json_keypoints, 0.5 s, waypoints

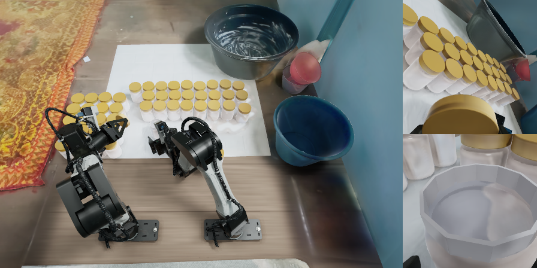R 398 112 19, 80 54 -27, 56 -83 0, 85. L 340 226 180, 84 -50 -19, -24 -67 70, 55. Camera -182 -46 891, 55 -3 -83, -1 -100 3
{"right": {"points": [302.3, 47.3, 51.5, 368.2, 155.9, 19.0, 427.5, 68.8, 19.3]}, "left": {"points": [238.9, 286.3, 202.0, 330.9, 200.7, 206.1, 349.3, 250.7, 153.3]}}

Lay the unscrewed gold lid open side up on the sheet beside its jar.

{"right": {"points": [328.7, 42.5, 174.0, 359.8, 163.7, 134.6, 433.3, 90.9, 111.4]}, "left": {"points": [238.8, 286.2, 201.6, 335.7, 214.1, 191.3, 344.1, 237.1, 167.0]}}
